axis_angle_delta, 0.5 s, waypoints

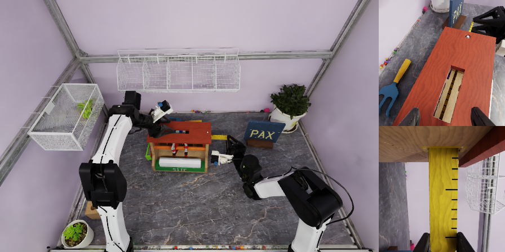R 448 -106 152, 96 28 1, -1 0 100, 27. L 467 159 232, 25 -78 -57, -95 -30 -1, 52. Camera -60 60 872, 64 1 -77, 0 -100 -2

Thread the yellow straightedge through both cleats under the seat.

right position: 0.3 0.2 0.0; rotation: 0.11 -0.44 -0.89 0.4; gripper: 1.2
left position: 0.0 0.0 0.0; rotation: 0.27 -0.12 0.96 0.3; gripper: 5.2
